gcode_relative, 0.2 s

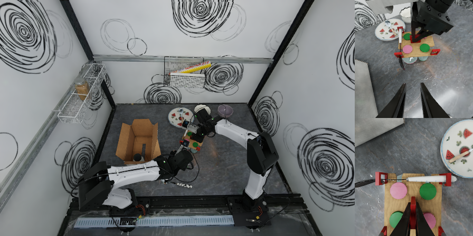R 352 -39 106, 19 40 -90, 91 -42 1, 9. L 223 33 131, 70 -29 -66, -45 -89 -9, 29. Camera -138 82 884, 64 -3 -77, -2 -100 2

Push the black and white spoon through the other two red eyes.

T1 G91 G1 X0.0 Y0.0 Z0.0 A0.0 B0.0 C0.0 S0.0
T2 G91 G1 X0.0 Y0.3 Z0.3 A0.1 B0.0 C0.0 S30.1
